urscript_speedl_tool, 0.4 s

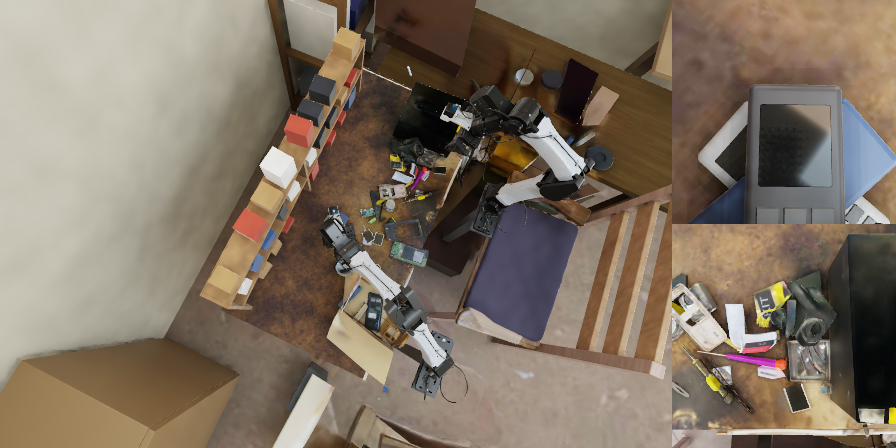R 373 1009 539, -42 88 22, 43 -2 90, 95. L 1 1281 299, -11 83 54, 98 -1 21, 74. Camera 1325, 0 97 24, 100 0 0

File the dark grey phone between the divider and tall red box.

speedl(in_tool([0.000, 0.000, 0.000, 0.00, 0.00, 0.00]), a=5) # right
rq_move(116) # right
speedl(in_tool([0.001, 0.001, 0.000, -0.01, 0.00, 0.01]), a=5) # left
rq_move(255) # left
